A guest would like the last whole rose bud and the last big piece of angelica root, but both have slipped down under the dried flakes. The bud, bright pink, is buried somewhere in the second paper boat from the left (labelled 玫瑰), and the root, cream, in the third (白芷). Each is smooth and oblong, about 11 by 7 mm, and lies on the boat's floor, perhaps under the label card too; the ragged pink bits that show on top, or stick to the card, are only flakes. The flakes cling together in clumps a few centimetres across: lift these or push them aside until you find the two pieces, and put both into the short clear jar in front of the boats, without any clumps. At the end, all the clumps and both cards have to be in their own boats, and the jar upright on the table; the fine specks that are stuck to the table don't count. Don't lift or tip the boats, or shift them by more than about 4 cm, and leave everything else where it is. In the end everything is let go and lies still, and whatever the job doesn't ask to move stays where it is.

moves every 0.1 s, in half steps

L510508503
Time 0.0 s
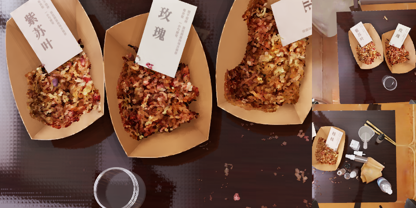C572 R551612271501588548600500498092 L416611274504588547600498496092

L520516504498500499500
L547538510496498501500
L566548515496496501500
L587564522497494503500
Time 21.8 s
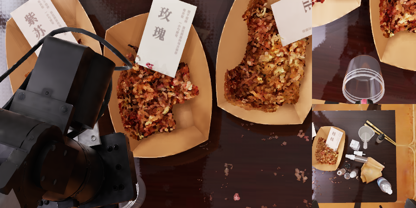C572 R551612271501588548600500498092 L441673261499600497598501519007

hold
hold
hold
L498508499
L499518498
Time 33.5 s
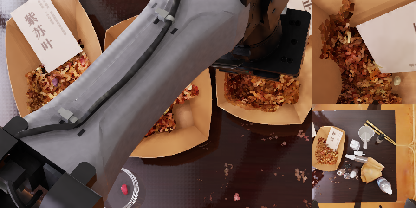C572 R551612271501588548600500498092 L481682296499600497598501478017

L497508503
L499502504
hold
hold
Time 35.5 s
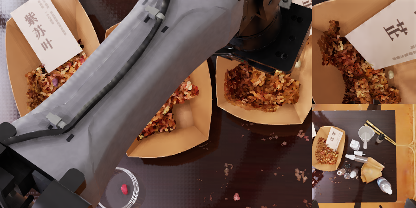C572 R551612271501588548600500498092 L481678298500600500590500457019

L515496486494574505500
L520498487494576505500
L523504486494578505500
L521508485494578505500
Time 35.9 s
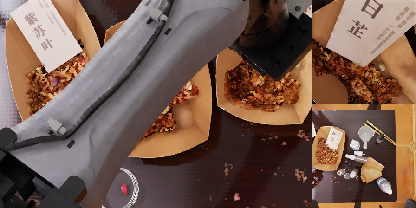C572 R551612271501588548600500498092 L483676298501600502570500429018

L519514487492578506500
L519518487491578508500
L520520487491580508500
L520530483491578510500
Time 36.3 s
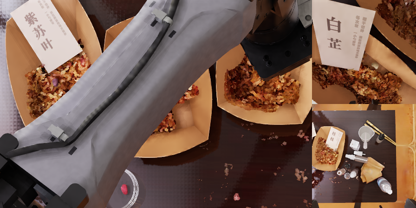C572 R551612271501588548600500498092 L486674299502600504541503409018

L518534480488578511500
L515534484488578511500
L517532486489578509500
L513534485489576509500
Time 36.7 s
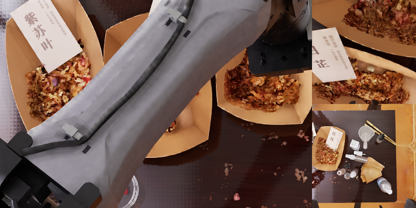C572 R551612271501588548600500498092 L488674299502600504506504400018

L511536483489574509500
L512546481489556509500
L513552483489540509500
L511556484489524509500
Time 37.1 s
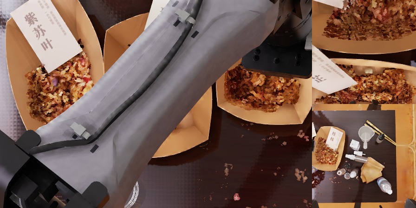C572 R551612271501588548600500498092 L489675299501600503482504402018

L508558486489514509500
L506550487491508508500
L507544490492506506500
L507542490492504506500
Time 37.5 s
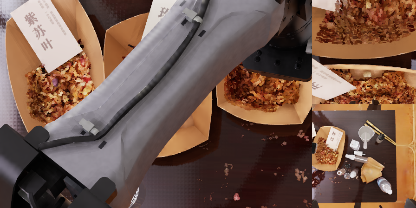C572 R551612271501588548600500498092 L489676298500600502477502403018

L505542489492504506500
L505542489492504506500
L505542489492504506500
L505538489492502506500
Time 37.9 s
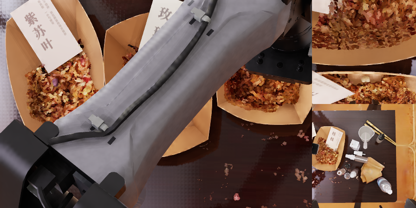C572 R551612271501588548600500498092 L490679297499600500476500403018

L504526493494502505500
L501510496
hold
L501494502
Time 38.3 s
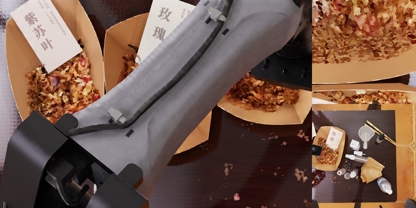C572 R551612271501588548600500498092 L490683296497600498475497403018

L501494502
L501494502
L501494502
L501494502
L501494502
L501494502
L499496502
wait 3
L498506499
L499514502
L499520502
L499526502
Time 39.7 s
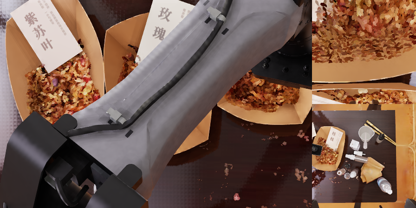C572 R551612271501588548600500498092 L491682297498600499475498403018

L499532502
L498536499
L495538496
L493538494
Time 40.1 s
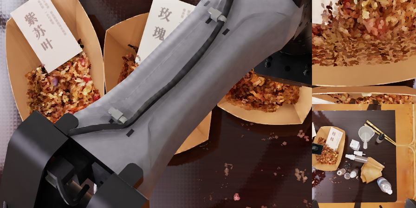C572 R551612271501588548600500498092 L491683298499600500475500403018

L493534494
L493530494
L493530494
L493530494
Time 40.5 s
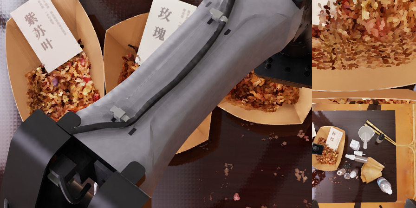C572 R551612271501588548600500498092 L491684298499600500475500403018

L493524494
L497514497
hold
hold
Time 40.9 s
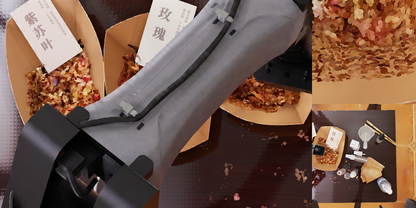C572 R551612271501588548600500498092 L490687297498600498475498403018

hold
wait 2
L500500500500500500495
L500500500500500500495
L500498500500500500494
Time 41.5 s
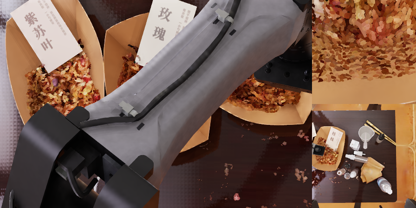C572 R551612271501588548600500498092 L490687297498600499475498403012

L500500500500500500495
L500500500500500500495
L500500500500500500495
L500500500500500500495
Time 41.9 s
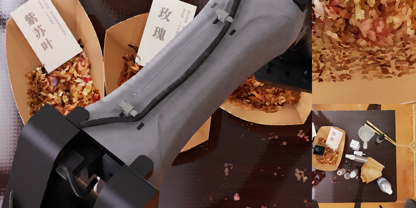C572 R551612271501588548600500498092 L490687297498600499475498403011

L500500500500500500507
L500488500
L500476500
L500458500
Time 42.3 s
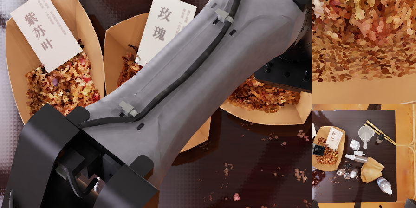C572 R551612271501588548600500498092 L490687297498600499475498403011

L500440500
L481420488
L460410472
L421408441
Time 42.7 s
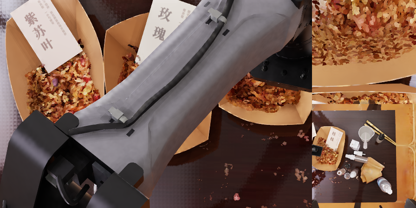C572 R551612271501588548600500498092 L488682295497600498475497403011

L390400421
L371418414
L373440421508500494500
L378464424511502493500
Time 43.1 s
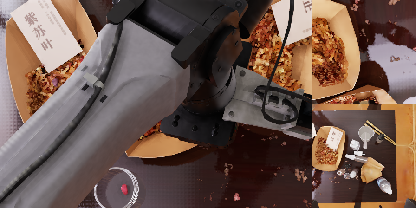C572 R551612271501588548600500498092 L469673281495600494477493403011

L382476427511504493500
L390476436512504493500
L396474442514504494500
L414480452512506493500
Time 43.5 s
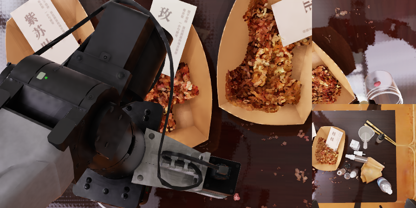C572 R551612271501588548600500498092 L447672265496600494478494403011

L428486460512506495500
L460498480509508497500
L483506495509506497500
L498502506509506497500
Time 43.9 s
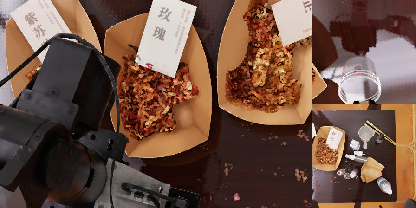C572 R551612271501588548600500498092 L440674260497600495476495403011

L499494510509502497500
L499488510507502496500
L500488508507500498500
L500488506507500498500
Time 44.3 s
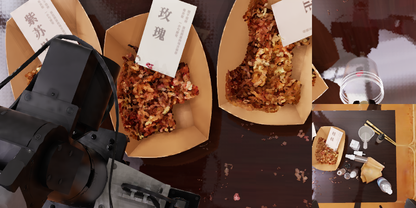C572 R551612271501588548600500498092 L440674261497600496475496403011

L501488504507500498500
L501488504505500497500
L499490504
L499494502
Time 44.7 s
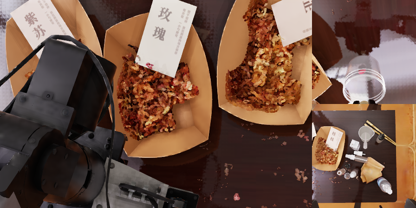C572 R551612271501588548600500498092 L440673261498600498475498403011

L500496500
L502496501
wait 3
L501506498
L502516499
L502526499
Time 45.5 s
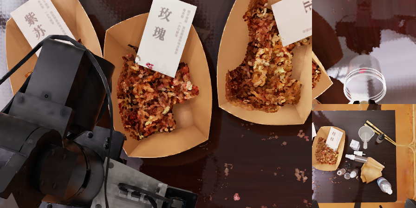C572 R551612271501588548600500498092 L440673261498600499475499403011

L501538496
L501542496
L502542499
L504534501
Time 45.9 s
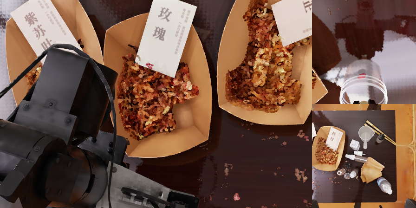C572 R551612271501588548600500498092 L440677261498600500475500403011

L502532499
L503526497
L501522496
L502520494
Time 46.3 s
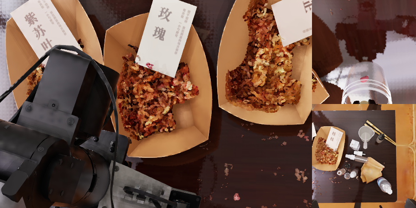C572 R551612271501588548600500498092 L440678262499600501475501403011

L502520494
L500520492
L500518492
L501510496
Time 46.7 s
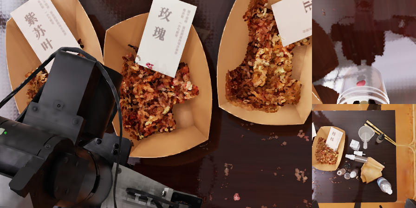C572 R551612271501588548600500498092 L439680261498600499475499403011

L502504499
hold
hold
L501498498500498500514
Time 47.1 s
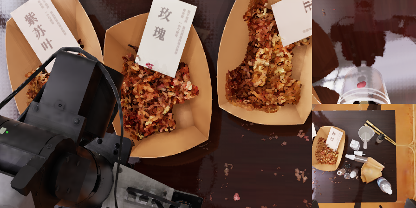C572 R551612271501588548600500498092 L439681261498600499475499403013

L501496498500498500508
L501484498
L501474498
L501448498
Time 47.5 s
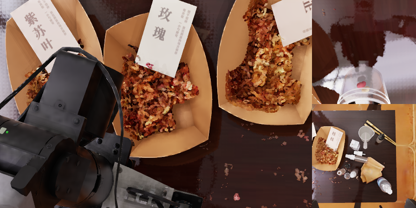C572 R551612271501588548600500498092 L439680261498600499475498403019

L501422498
L502388501502500501540
L499370496500500500540
L496378484498500501540
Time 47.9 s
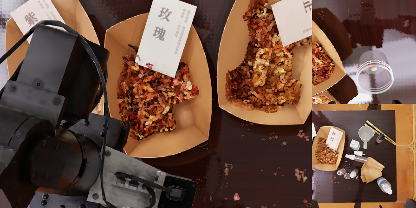C572 R551612271501588548600500498092 L441666265499600503475502403063

L493394475493500502534
L489422467491500503525
L490440470491500503508
L491458474493500502500
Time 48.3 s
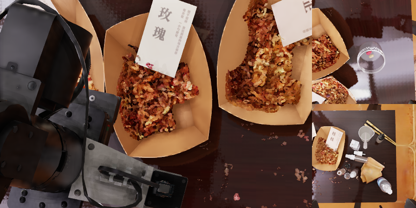C572 R551612271501588548600500498092 L441657263498600500475500403091

L494468479
L494474484
L497474489
L497474491
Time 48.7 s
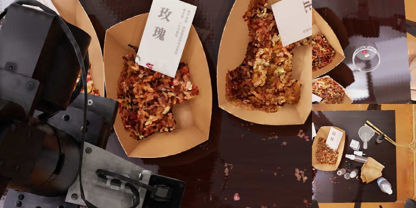C572 R551612271501588548600500498092 L440657262498600498475498403091

L497474491
L498478493
L498486493
L499494496
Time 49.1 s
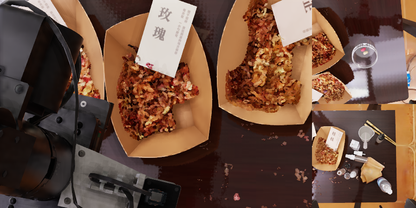C572 R551612271501588548600500498092 L440653261498600499475498403091

hold
hold
hold
hold
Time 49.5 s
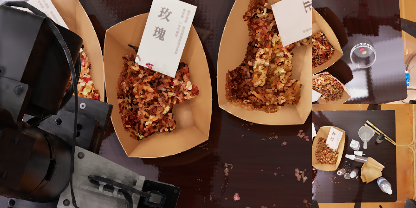C572 R551612271501588548600500498092 L440653261498600498475498403091

hold
hold
hold
hold
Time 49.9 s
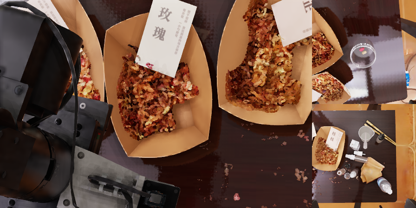C572 R551612271501588548600500498092 L440653261498600498475498403091

hold
hold
hold
hold
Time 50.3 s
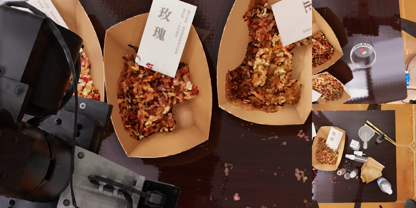C572 R551612271501588548600500498092 L440653261498600498475498403091

hold
hold
hold
hold
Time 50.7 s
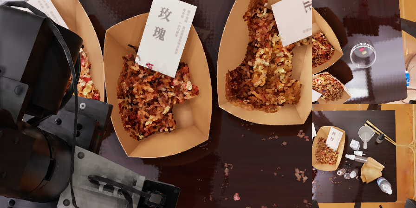C572 R551612271501588548600500498092 L440653261498600498475498403091

done
